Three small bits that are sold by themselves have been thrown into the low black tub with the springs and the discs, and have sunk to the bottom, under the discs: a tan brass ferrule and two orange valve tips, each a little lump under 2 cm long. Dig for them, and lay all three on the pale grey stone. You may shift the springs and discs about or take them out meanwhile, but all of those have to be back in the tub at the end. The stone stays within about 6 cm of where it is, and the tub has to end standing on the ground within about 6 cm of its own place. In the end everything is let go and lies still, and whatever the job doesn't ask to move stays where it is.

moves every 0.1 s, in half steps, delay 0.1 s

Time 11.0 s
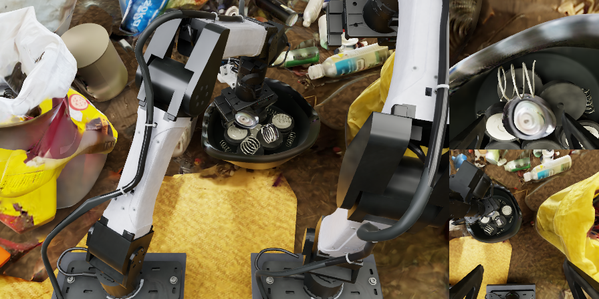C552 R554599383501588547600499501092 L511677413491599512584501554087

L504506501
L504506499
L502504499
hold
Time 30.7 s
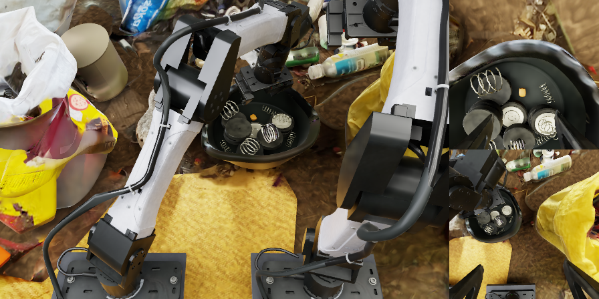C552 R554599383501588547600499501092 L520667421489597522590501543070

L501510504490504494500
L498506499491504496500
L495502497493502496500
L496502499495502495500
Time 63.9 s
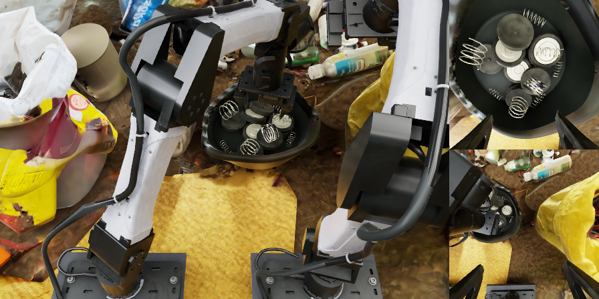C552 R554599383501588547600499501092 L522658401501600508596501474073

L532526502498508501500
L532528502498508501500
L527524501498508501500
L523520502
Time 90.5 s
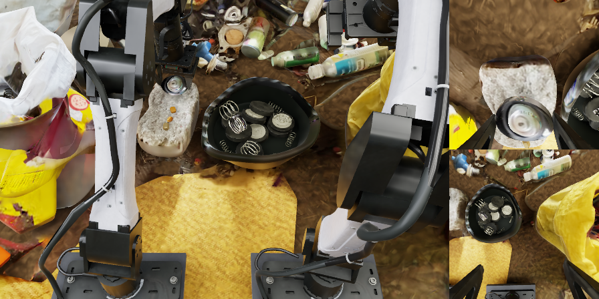C552 R554599383501588547600499501092 L473660424501600506598500482064

L591444470508482498490
L574450476508484498490
L574456474507482496490
L577462471505482497490
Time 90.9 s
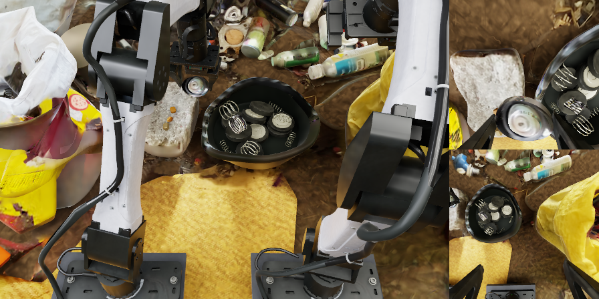C552 R554599383501588547600499501092 L485657420500600506599501486064

L590466466505480497490
L572466475507484496490
L572466475507484496490
L575466470506482498490
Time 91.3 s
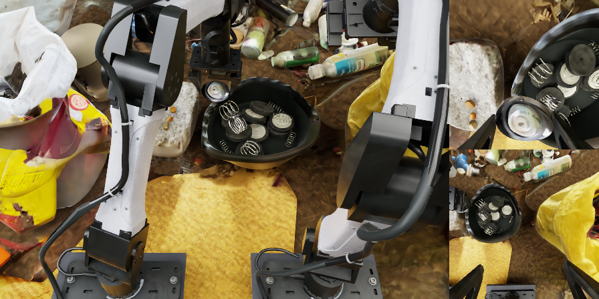C552 R554599383501588547600499501092 L497657416500600506600501492064

L586466467506480498490
L574466476507484496490
L576466484509484496490
L581468485509482496490
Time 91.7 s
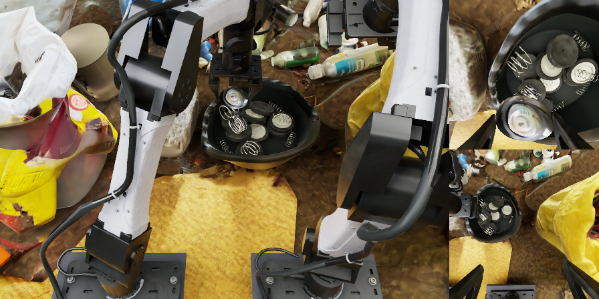C552 R554599383501588547600499501092 L507657410498600505600502497064

L592470482509480496490
L578482483507486496490
L573504481503484497490
L571516479504480499490
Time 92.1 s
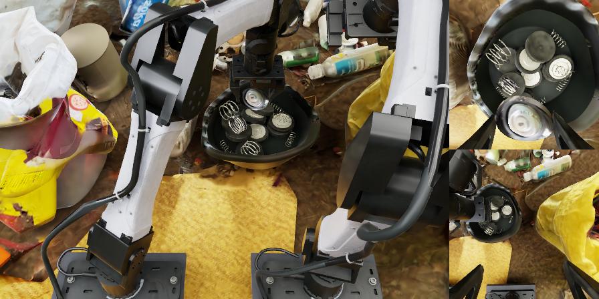C552 R554599383501588547600499501092 L517655407499600507600501503064

L573520479504480499490
L559538482505482497490
L538552494507482496490
L512564491502482499490
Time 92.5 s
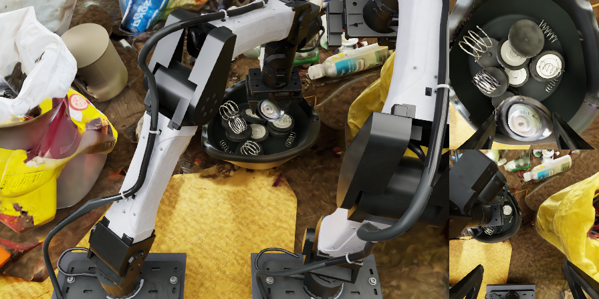C552 R554599383501588547600499501092 L526661404499600509600501509064

L502556485499484502490
L505548488498488501490
L506542490498490501490
L508538490498492501490
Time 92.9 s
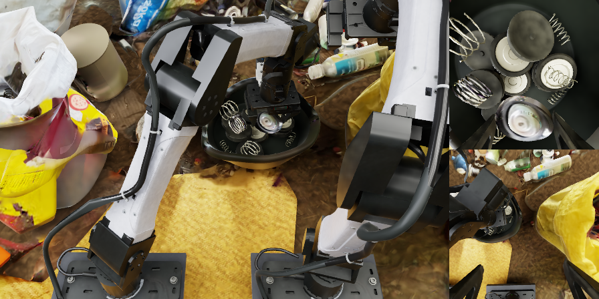C552 R554599383501588547600499501092 L525670403498600509599500516064

L508534490499494502490
L508528492
L509524494
L510522491500496500490
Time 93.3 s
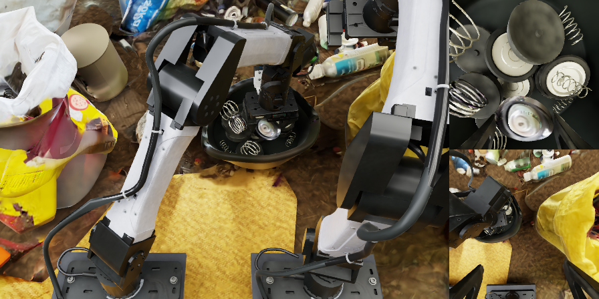C552 R554599383501588547600499501092 L525674403498600508598501518064

L510522491
L508522492
L508520490
L508516490
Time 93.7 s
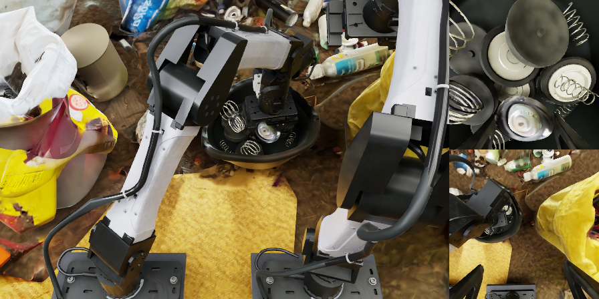C552 R554599383501588547600499501092 L525677403498600509598500518064

L511510493
L511506495
L511506495
L511504495
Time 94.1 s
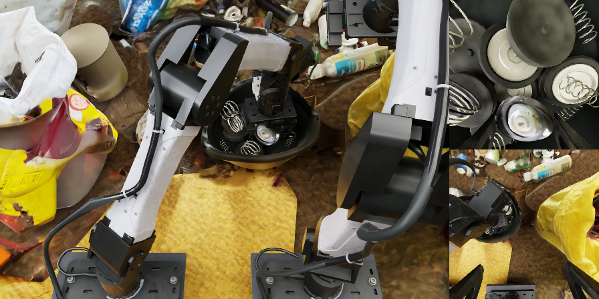C552 R554599383501588547600499501092 L524678402497600508598501519064

L511502495
L512500497
L512498497
L508498500
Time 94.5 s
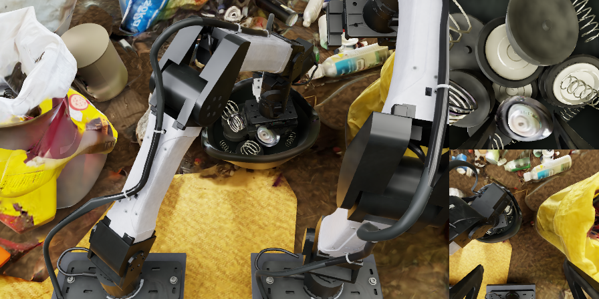C552 R554599383501588547600499501092 L525679402497600508598502520064

L506498500
L506498500
L506498500
L506498500
L506498500
L504498501
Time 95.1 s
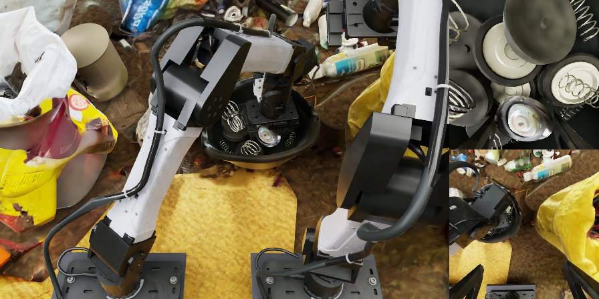C552 R554599383501588547600499501092 L525679401496600509598502520064

hold
hold
hold
L506488509503498497514
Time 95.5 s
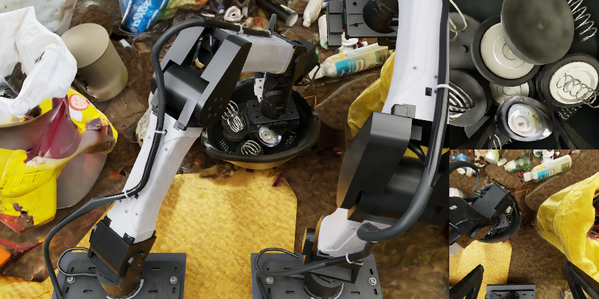C552 R554599383501588547600499501092 L525679402497600509598502519064

L513476517507498494508
L517458524509498494500
L517444524509500494500
L511428518507500496500
